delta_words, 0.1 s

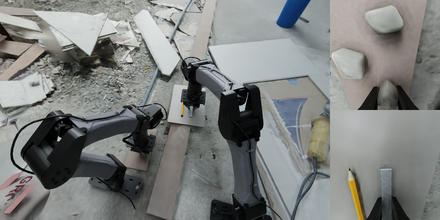R 119 664 504, 3 100 7, 99 -1 -17, 15. L -95 701 308, -1 100 -1, 98 1 -20, 28. Camera 709, -1 80 59, 100 1 0

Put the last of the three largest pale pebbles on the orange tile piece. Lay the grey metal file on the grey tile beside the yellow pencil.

R up 2 open 15 L up 1 open 16
